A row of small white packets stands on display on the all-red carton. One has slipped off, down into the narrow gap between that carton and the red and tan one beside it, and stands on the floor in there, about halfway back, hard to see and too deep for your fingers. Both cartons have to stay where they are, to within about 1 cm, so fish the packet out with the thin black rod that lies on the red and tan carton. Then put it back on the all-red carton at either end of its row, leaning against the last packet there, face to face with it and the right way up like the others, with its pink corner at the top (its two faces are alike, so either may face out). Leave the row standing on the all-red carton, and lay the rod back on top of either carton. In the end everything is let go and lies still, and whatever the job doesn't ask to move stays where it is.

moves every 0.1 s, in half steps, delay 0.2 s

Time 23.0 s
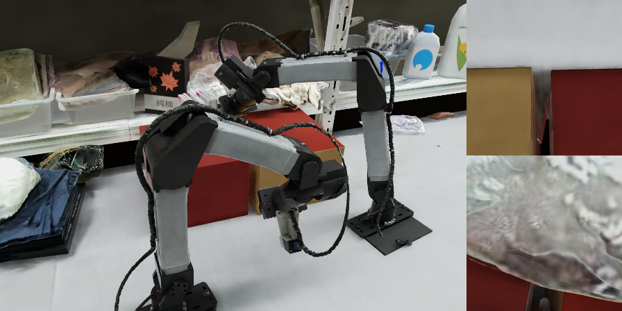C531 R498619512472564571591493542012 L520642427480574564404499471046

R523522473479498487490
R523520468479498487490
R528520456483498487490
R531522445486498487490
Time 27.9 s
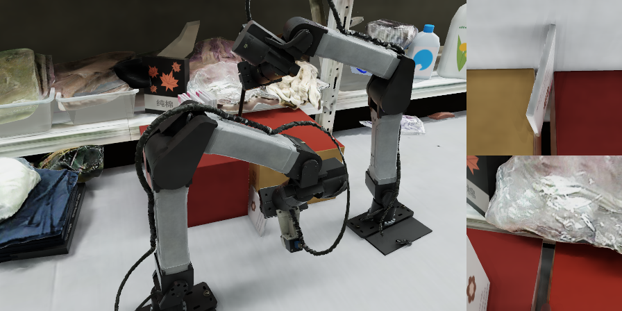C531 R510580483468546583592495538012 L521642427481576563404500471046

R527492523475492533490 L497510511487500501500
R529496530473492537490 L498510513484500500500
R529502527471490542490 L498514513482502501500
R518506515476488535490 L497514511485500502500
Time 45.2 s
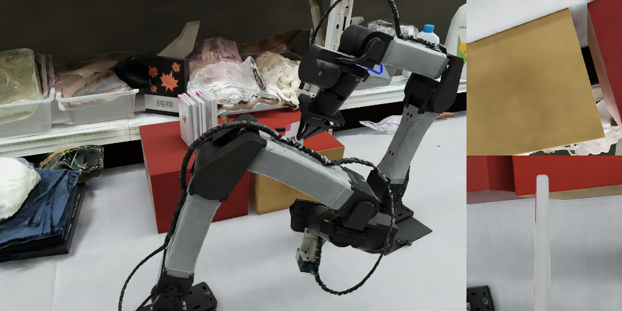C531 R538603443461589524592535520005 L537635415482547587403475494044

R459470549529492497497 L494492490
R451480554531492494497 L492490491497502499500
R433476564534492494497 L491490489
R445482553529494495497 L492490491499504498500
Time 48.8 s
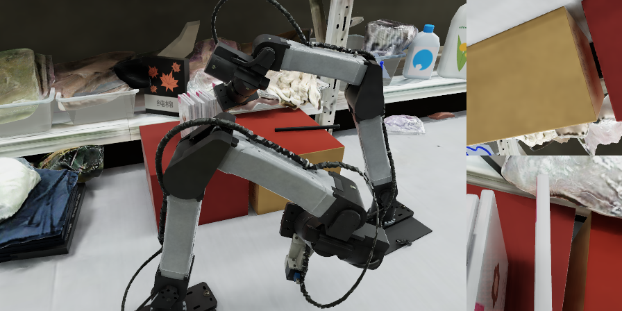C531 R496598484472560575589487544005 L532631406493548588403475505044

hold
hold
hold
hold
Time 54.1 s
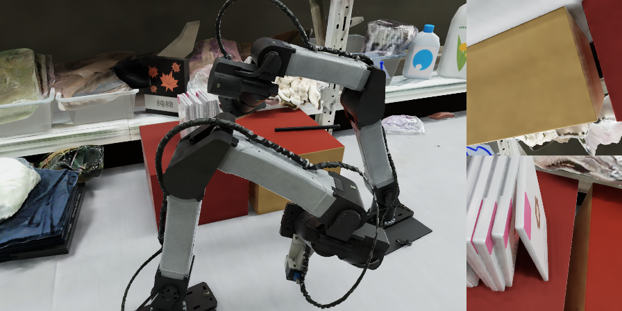C531 R499597469473559576589486543013 L532631406493548588403475506044

hold
hold
hold
hold
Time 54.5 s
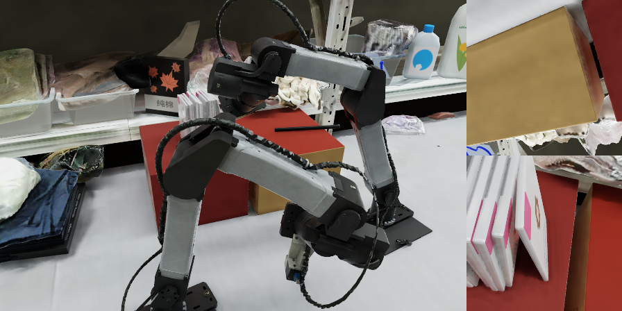C531 R499597469473559576589486543013 L532631406493548588403475506044

hold
hold
hold
hold
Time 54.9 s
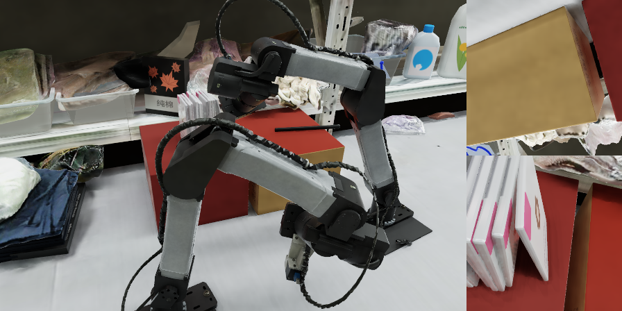C531 R499597469473559576589486543013 L532631406493548588403475506044

done
